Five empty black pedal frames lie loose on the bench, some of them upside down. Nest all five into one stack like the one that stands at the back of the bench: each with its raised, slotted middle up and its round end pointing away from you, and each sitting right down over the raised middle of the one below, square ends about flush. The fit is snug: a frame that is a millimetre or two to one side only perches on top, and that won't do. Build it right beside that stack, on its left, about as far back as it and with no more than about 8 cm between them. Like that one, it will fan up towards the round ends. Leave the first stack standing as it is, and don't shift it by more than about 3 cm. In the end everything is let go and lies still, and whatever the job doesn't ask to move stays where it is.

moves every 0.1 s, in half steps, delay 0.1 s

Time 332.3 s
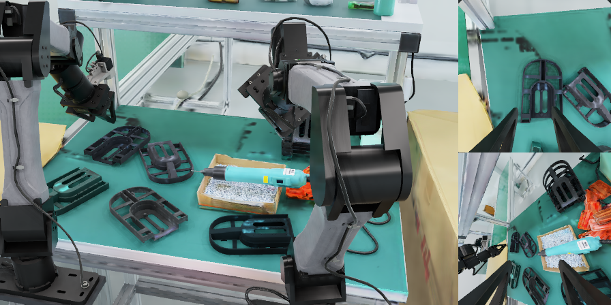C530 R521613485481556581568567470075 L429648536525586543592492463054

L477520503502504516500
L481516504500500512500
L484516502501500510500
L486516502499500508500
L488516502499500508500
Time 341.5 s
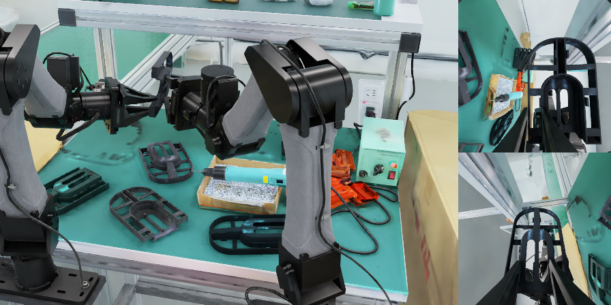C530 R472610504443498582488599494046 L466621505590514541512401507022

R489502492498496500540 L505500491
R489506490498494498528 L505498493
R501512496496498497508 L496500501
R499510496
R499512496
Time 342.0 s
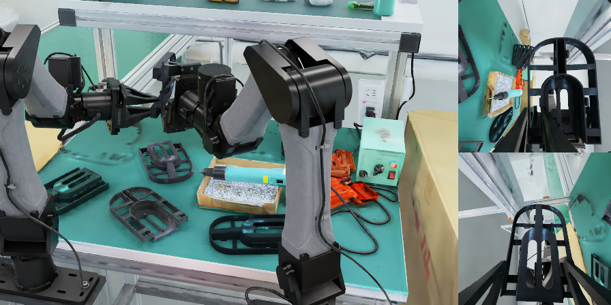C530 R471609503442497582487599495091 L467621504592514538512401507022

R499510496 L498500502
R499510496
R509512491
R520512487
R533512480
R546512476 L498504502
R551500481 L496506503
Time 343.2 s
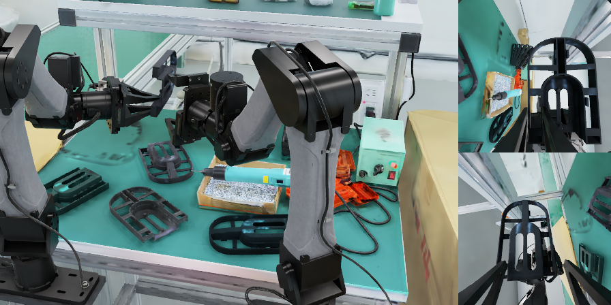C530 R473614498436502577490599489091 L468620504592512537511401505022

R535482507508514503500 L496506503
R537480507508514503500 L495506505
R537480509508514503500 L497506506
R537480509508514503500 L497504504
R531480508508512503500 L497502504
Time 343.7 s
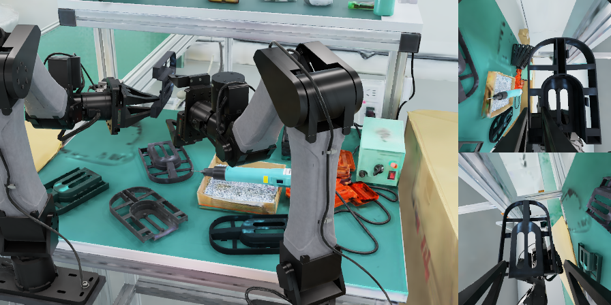C530 R475614497436502577490599489091 L468621504592513537512401506022

R520480505508510503500
R512484504506508503500
R509488505506506503500
R505494505
R504498503
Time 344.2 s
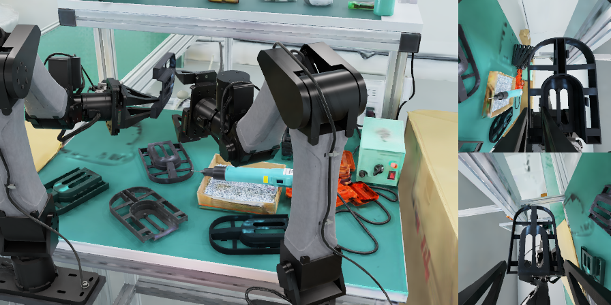C530 R477611498439498579488599493091 L467621504592514538512401507022

hold
R502506502
R500506502
R500506502
R498506500
R498506500
R498506500
R498504500
R498504500
R498504500
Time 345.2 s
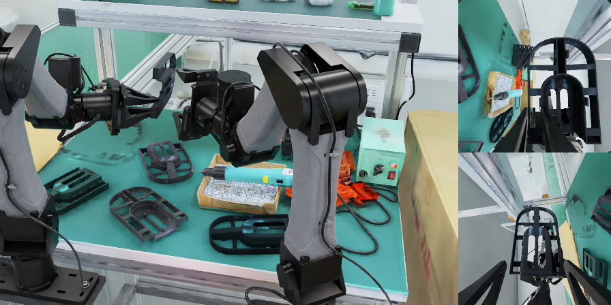C530 R478611498440497580487599494091 L467621504592514538512401507022

R498504500
R498504500
R498504500
R487504508496500497483
R474504517496502499483
R465504524496502499491
R458500529
R463494523
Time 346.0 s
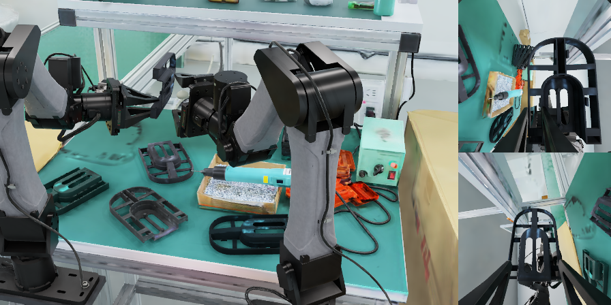C530 R476612500441498581488599493075 L467621504592514538512401507022

R471494520
R478498515
R478500511
R481500510
R481498508
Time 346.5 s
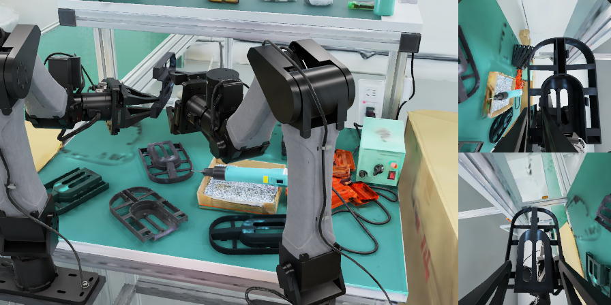C530 R474611502441498581487599494075 L467621504592514538512401506022

R483498508
R483500506
R483500506
R485500504
R492502503
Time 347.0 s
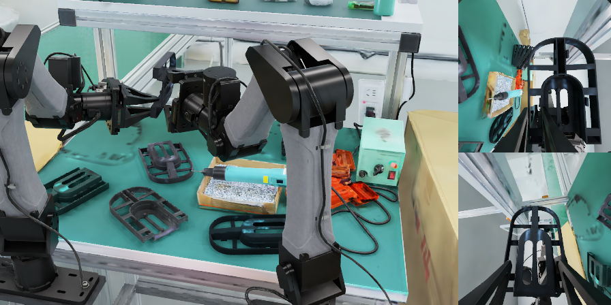C530 R472611503441498581488599494075 L467621504592514538512401506022

R498504502
R500502502498502500470
R500500500498502500470
R500498500500500500484
R500502500498500500487
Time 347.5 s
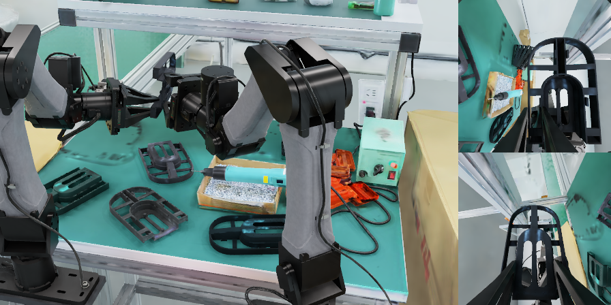C530 R471611503441499581488599493058 L467621504591514538512401506022

R500502500500500500487
R500502500500500500487
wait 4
L500500498500500500534
L500500498500500500534
L500500498500500500522
R500488498
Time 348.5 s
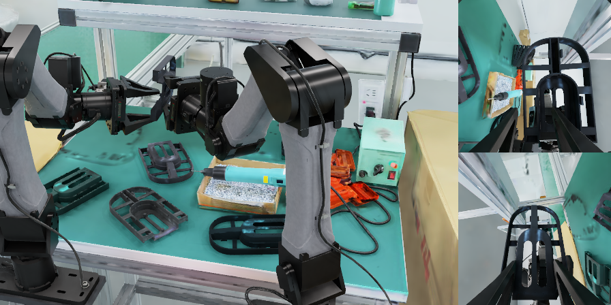C530 R471613503441501581489599490058 L467621504591513538512401506055

R500486498
R500486498
R500486498 L492500501
R500486498 L482500502
R522496505503500492490 L456496498
R543506512500500482490 L430494495
R558530532496500453490 L422518522493486523500
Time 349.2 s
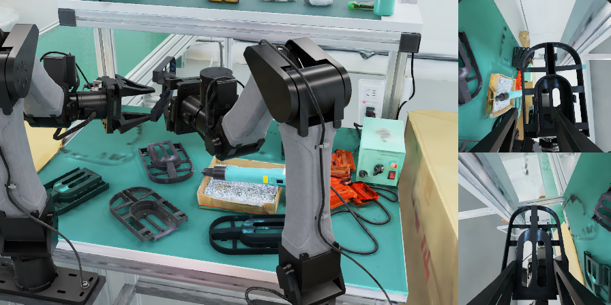C530 R472614504442502581490599490058 L461620506590513541512401505055

R570550552492500426490 L429540545488472545500
R566558561488498406490 L434570556480466572525
R563566561486494395490 L424606552470458591525
R563592557479494388490 L412632543462462606513
R573624558471496381490 L407654532453468613500
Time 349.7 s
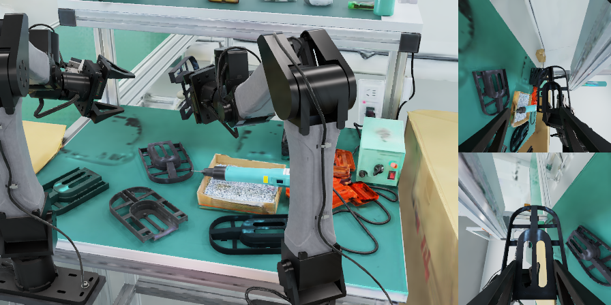C530 R483617518452528583534593489058 L447623520569543558546412510079

R585646558466502378490 L402658521448478618500
R596646555464504376490 L397648513447484622500
R602630554466504376490 L398622507449492622500
R606616554470504377490 L399602503452498621500
R610614555471504381490 L413578490458500599500
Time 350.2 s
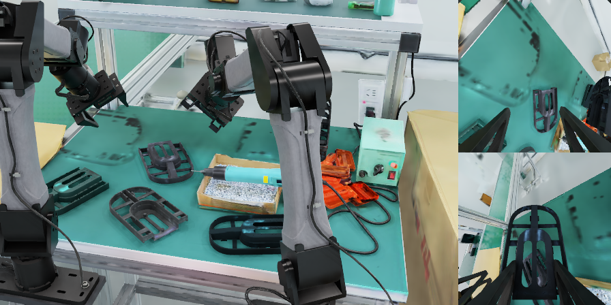C530 R493635532481559579580555478058 L435641530525583551585457529079

R612620551471504385490 L424560480463500580500
R598612537473504412490 L440544468471498553500
R586602522478504439490 L458532468477498535500
R570574507483504463490 L472526470481498522500
R556550507489504476490 L479526473484498516500
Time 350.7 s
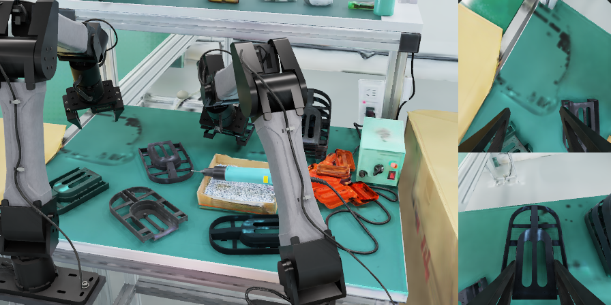C530 R505656542515568572597506475058 L427646532494591541595492531079

R541534508494502485490 L485524476484498512500
R531532506496502487490 L487524476484498512500
R527528506497502490490 L491522479487498508500
R528530504497502492490 L494516485489500507500
R528526502495504491490 L497508492496500503500
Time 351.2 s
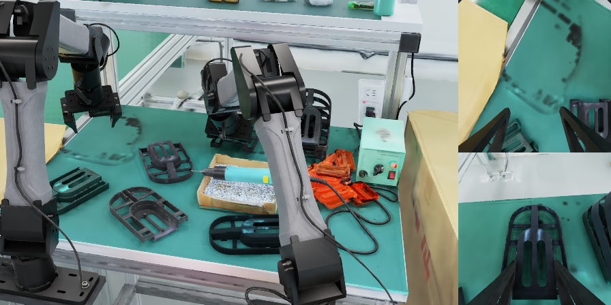C530 R507659543517568571597502475058 L425649529489593536595499532079

R528524500495504491490 L499502496
R529524498493504491490
R529522498495504491490
R529522498495504491490
R529522498495504491490
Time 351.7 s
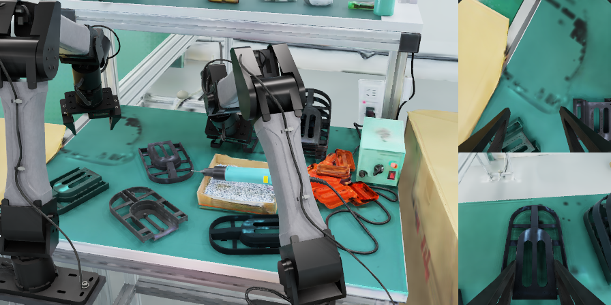C530 R507660544517568572597502475058 L425649528488593535595501532079

R525520497495502493490
R519516496495502495490
R509508495
R503508494
R501508494
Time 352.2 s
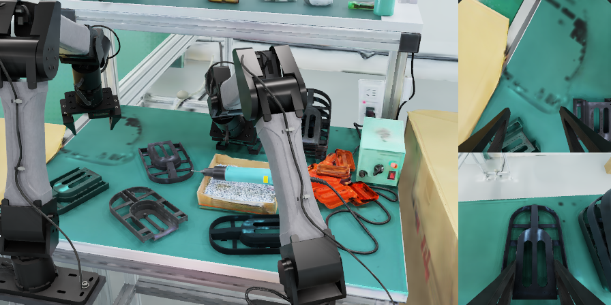C530 R510661544520568571596499473058 L425649528488593535595501532079

R501508494
R501508494
R501508494
R501508494
R501508494
R501508494
R501508494
R501508494
R501508494 L502498502
R501506494 L502498502
R501506496
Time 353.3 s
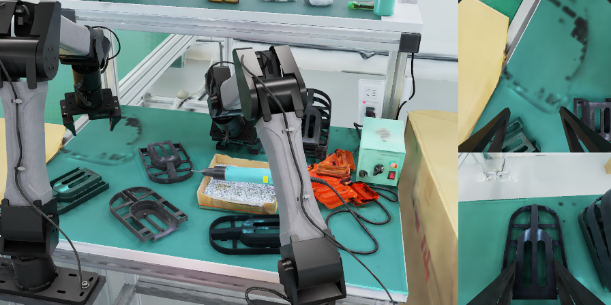C530 R510661544520568571596499473058 L425650528488593534595501532079

R501506496
R501508494
R501508494
R501506496
R501506496498500500526
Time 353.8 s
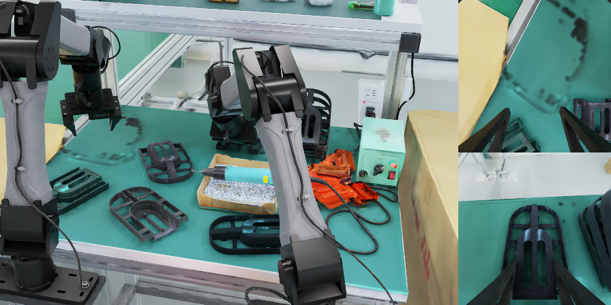C530 R510661544520568571596499473058 L425650528488593535595501532080

R501506496498500500526
R498502500502500500518
R494496503
R494496503
R494496503
R493488505 L524496499
R494478503 L549494498
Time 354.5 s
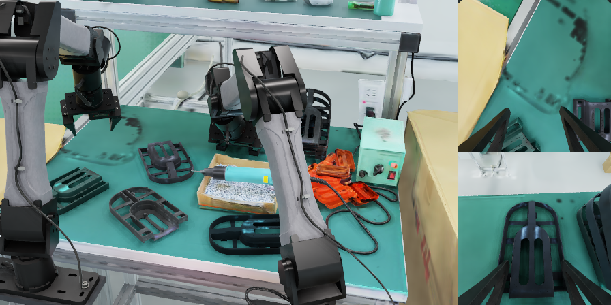C530 R511663543522569569596497473083 L425650528488593535595500532080

R492452497 L593492496
R491428489 L620488496
R505398450491484493500 L632484495498492502500
R518368412478470483500 L629484499497488504500
R528348381471452476500 L613512499495484505500
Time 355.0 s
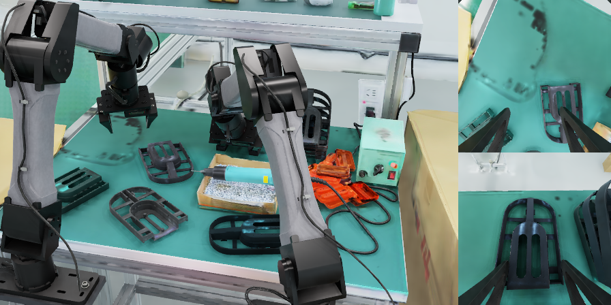C530 R513659536522574564597490477083 L453645528495592539597495525080

R532342369467440475500 L600544491491484509500
R539368356463436475500 L550566490488484513500
R541398342459434474500 L510570497490484513500
R537428327455428476500 L481550504494484511500
R530440320454424480500 L472534510499486510500
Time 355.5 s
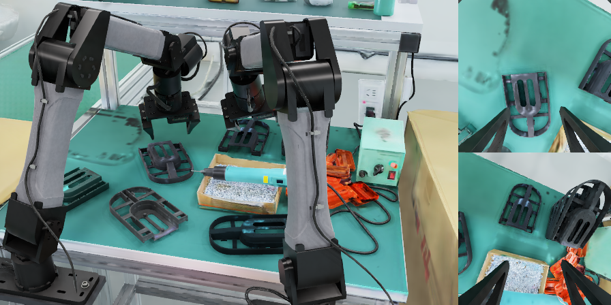C530 R520637514515583554596475511083 L470650526494593536597496526080

R529452316453418486500 L475530509499488510500
R527462314455412490500 L475530507497490510500
R520486319454404496500 L473530504496492512500
R511504326453398502500 L473530504494492511500
R499524353458392511500 L477528505495494509500
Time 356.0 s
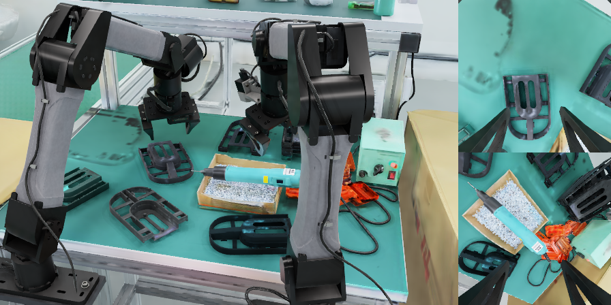C530 R529633483505595532576476560083 L469651526493593537596496529080

R493534374465390520500 L484522502495496507500
R485540399476392531500 L492508501
R479542416483394540500 L498496500
R473546432494400548500 L502494500
R470554439501406553500 L502494498
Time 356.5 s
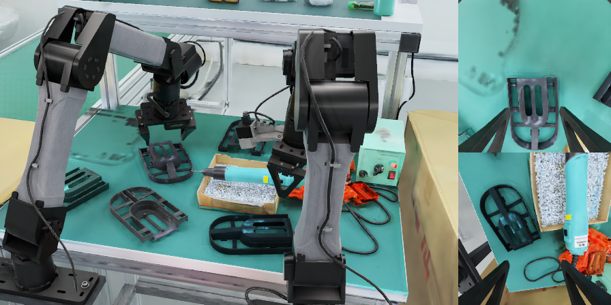C530 R532644464484599506530499596083 L466655527488593535595501531080

R468554455502432543500 L502494498
R468544480510454532500 L502494500
R471518502515474522500 L504494501
R477500509514486516500 L504494503
R481488510510492513500 L504494503
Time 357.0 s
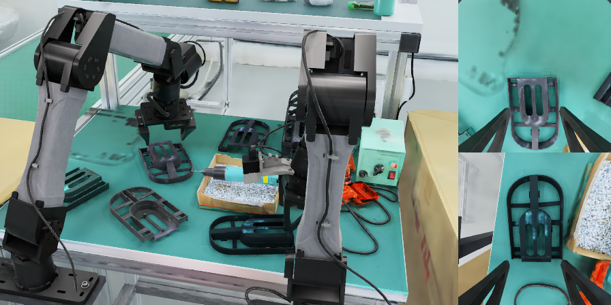C530 R531656456468595494495505600083 L466655527488593535595501531080

R481486504508496513500 L504498501
R482486500504498513500 L502500500
R482486500504500513500
R486488498503500510500
R490490497503500506500
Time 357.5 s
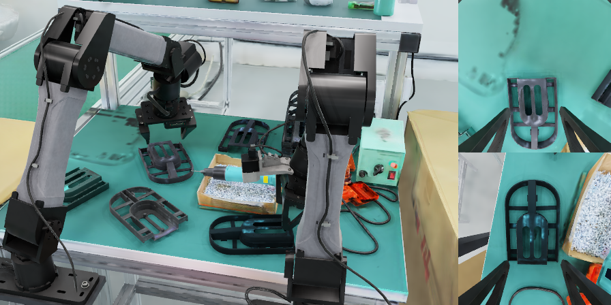C530 R529655457465593496494502600083 L466654527488593535595500531080

R494492497
R498492498
R500492500
R502494498
hold
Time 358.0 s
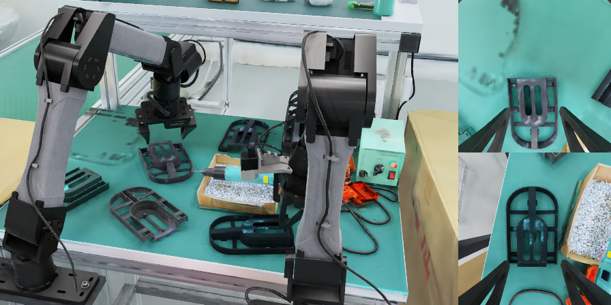C530 R528654457463593497493500600083 L466654527488593535595500531080

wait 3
L498512502502500498500
L496524503
L494538503503500496500
L489548505
L489550505503500496500
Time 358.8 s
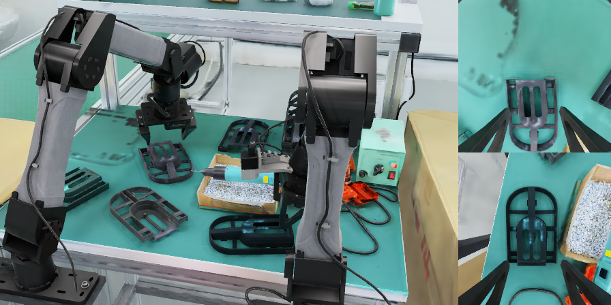C530 R528654457463593498494500600083 L466656528488593536595500531080

L493546507503500494500
L495540505
L497536504
L500530500
L500526498
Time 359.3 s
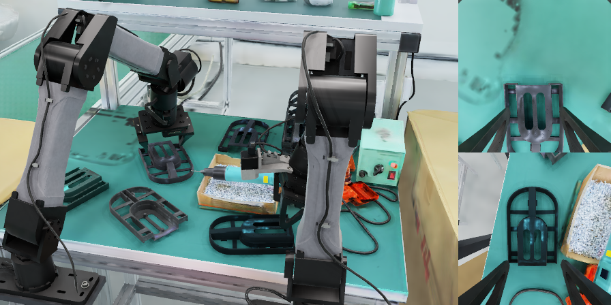C530 R528654457463593497494501600083 L465660529489592537594498533080

L499524496
L499524494
L499524494
L497524492
L499520494
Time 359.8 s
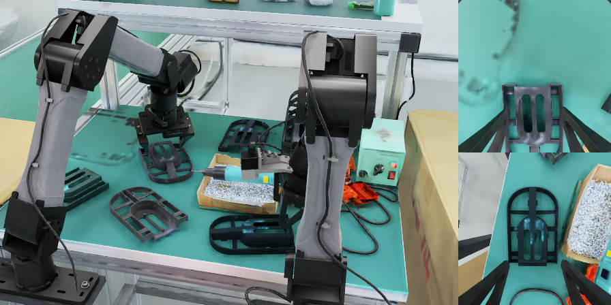C530 R528654457463593497494501600083 L465662529490592537595497532080

L498510498
hold
hold
hold
hold
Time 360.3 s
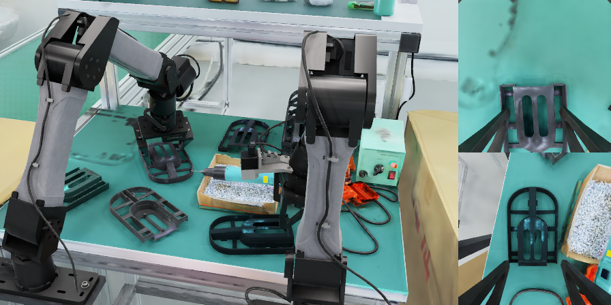C530 R528654457463593497494501600083 L465663529491592537595497531080

hold
L500500498500500500466
L500500498500500500466
L500498500500500500482
L500498500500500500488
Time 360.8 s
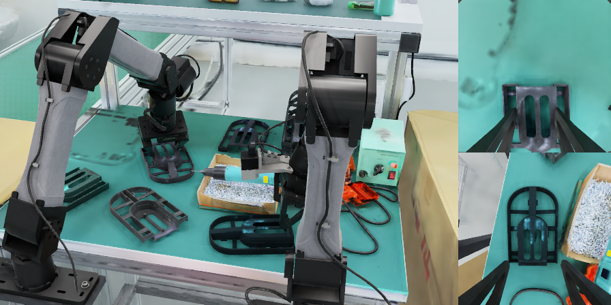C530 R528654457463593497494501600083 L465663528491592537595497531058

L500498500500500500488
L500498500500500500488
L498476498500494500490
L496452497498490500490
L483448490494462497490
L472442486495432493490
L462452483497410496490
L449468475496398499490
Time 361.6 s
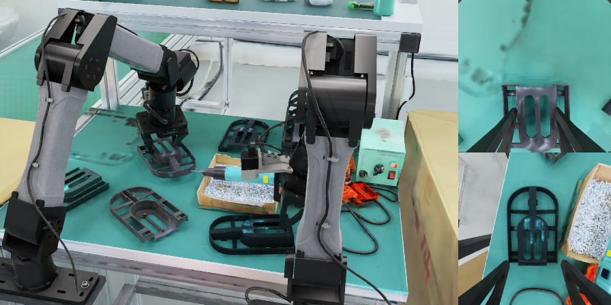C530 R528654457463593497494501600083 L464658527488594532586494551058

L442482468497392506490
L436494463497388510490
L439504462500390514490
L440508466504394519490
L451514473506422517490
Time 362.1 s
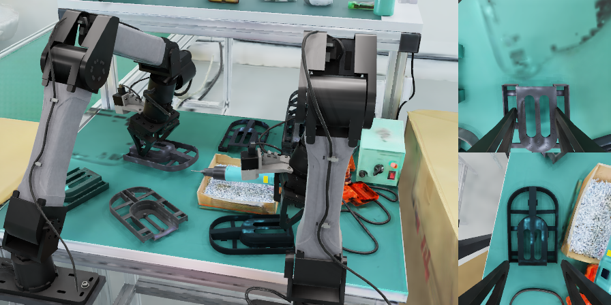C530 R528654457463593497494501600083 L456660522472595516541496591058

L462516483504450517490
L473510488504472513490
L475508491500484512490
L477506491498488512490
L479504493498492512490
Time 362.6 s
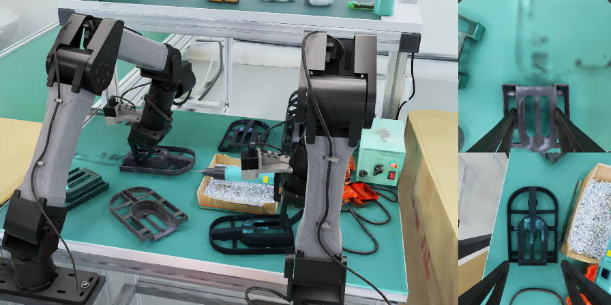C530 R528654457463593497494501600083 L454662521468594512523495597058

L481502493498494512490
L481500493498494512490
L481500493498494512490
L481500493498494512490
L483500492498496512490
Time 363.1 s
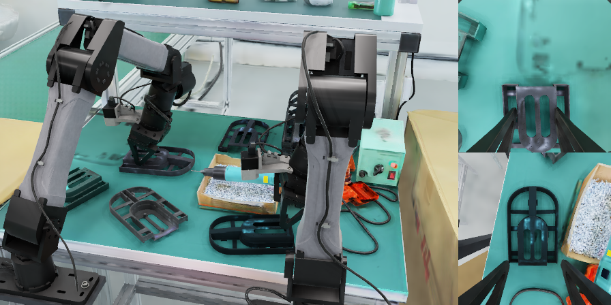C530 R528654457463593497494501600083 L453663521466593512521494598058

L487500492497498510490
L489498490497498508490
L491498491495500505490
L493498491
L495498493
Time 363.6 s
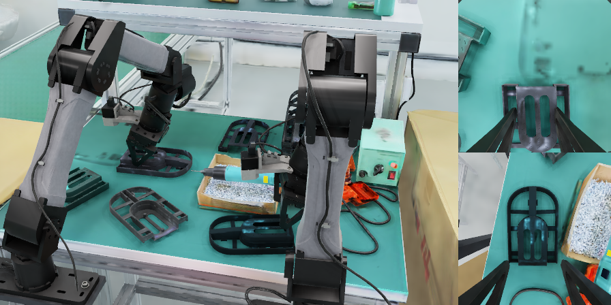C530 R528654457463593497494501600083 L452663521464592512520495598058

L498496498
hold
hold
L502496502
L501496504
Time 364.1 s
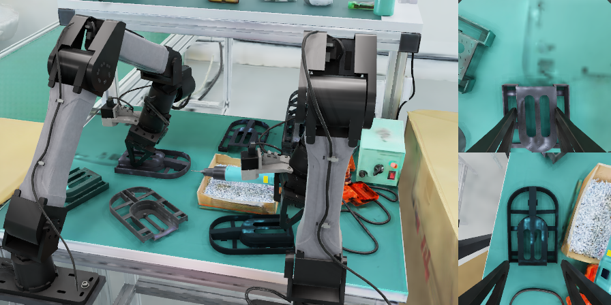C530 R528654457463593497494501600083 L451663520463592510520497598058

L501496504
L501498504
L501496504
L501498504
L501498504
L501498504
L501498504
L501498504
L502498502502500500527
L502498502502500500527
L502498502502500500518
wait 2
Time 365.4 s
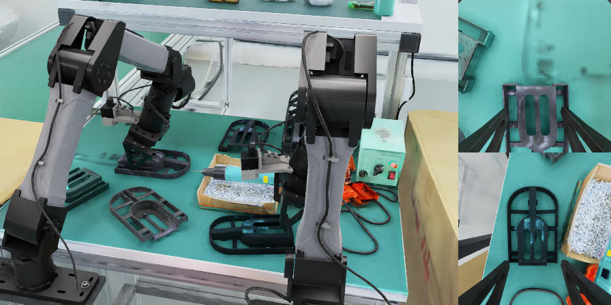C530 R528654457463593497494501600083 L451663520463592510520497598083

hold
L502490500
L502480500
L502454500500510498500
L500430498498520498500
L497430496495556493500
L497434496494590487500
L497452496492616485500
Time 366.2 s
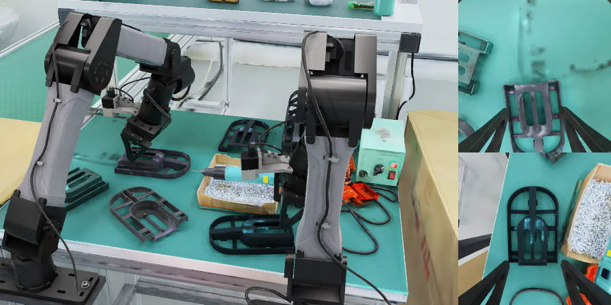C530 R528654457463593497494501600083 L451657521465592514533498594083

L504478501490628483500
L515496508490638485500
L523502511490644485500
L527498512496648487500
L528490514502652486500
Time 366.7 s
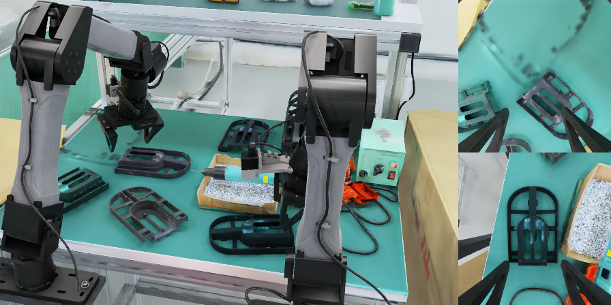C530 R528654457463593497494501600083 L447654519483596522587504548083

L529486512508652487500
L529484510512654485500
L529484510519652482500
L531482506521654479500
L534482504526652473500
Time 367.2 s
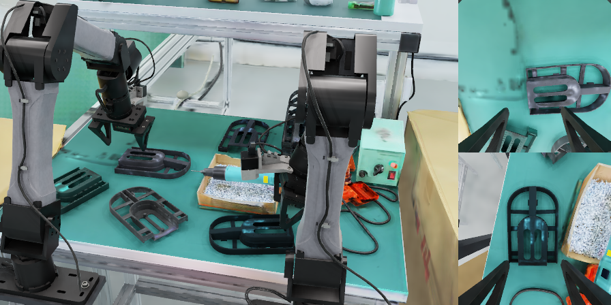C530 R528654457463593497494501600083 L445655520506597522594502466083

L536482503527650467500
L538486501525646461500
L540490501522644459500
L539500495514636455500
L539504483508630453500
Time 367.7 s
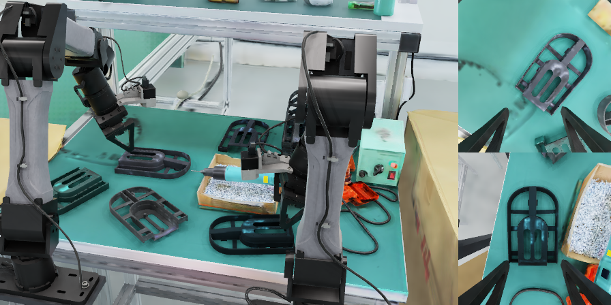C530 R528654457463593497494501600083 L444654523533593514538500408083

L538500473502606456500
L535494464497582459500
L535488462496552467500
L533486466494530471500
L528488473493514475500
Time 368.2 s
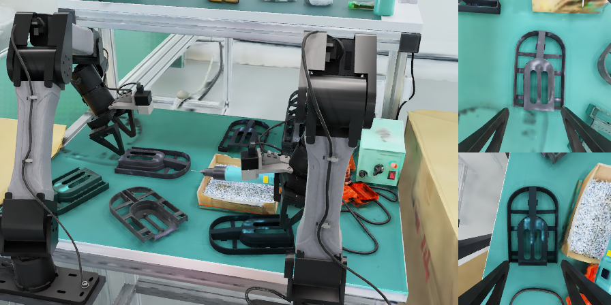C530 R528654457463593497494501600083 L446656522546588492483500401083

L527490481493508477500
L524492487495504479500
L524492489494500481500
L521494491494500483500
L519494492496498485500
